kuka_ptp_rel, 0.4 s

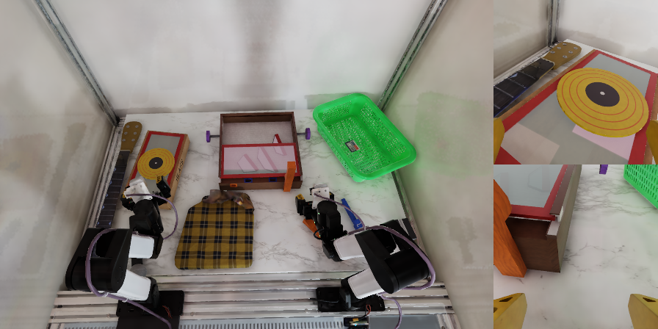R joints 21 88 11 52 12 4, 332 -225 58, 90 9 -43, 12 -99 5, 71. L joints -2 89 12 68 -24 -11, 355 354 126, 92 36 -15, 38 -91 14, 93. Camera -104 1 986, 52 0 -85, -2 -100 -1

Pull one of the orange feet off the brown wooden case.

R: PTP_REL {A1 14.47, A2 7.37, A3 1.90, A4 9.18, A5 16.35, A6 3.89}
R: GRIP(57.6)
